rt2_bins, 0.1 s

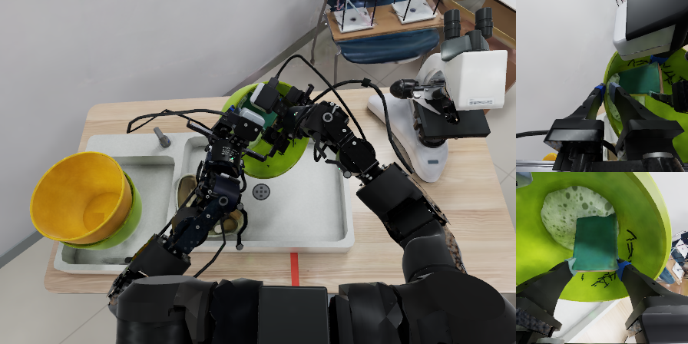R 424 48 239, 54 49 -68, 81 -52 26, 55. L 399 119 313, 98 -7 -16, -15 -78 -60, 5. Camera -4 10 864, 43 9 -90, 2 -100 -9

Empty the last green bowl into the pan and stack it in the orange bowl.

0 123 122 136 128 128 128 221 128 128 128 128 128 128 255
